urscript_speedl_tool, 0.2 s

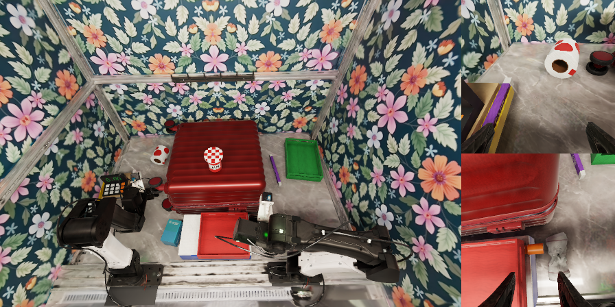R 91 714 273, -4 80 60, 99 12 -9, 46. L -428 818 499, -22 31 93, 98 7 21, 94. Camera 897, -1 77 64, 100 2 0

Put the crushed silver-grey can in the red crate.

speedl(in_tool([-0.073, 0.131, 0.141, 0.27, -0.17, 0.22]), a=5) # right
rq_move(63) # right
speedl(in_tool([0.000, 0.000, 0.000, 0.00, 0.00, 0.00]), a=5) # left
rq_move(0) # left
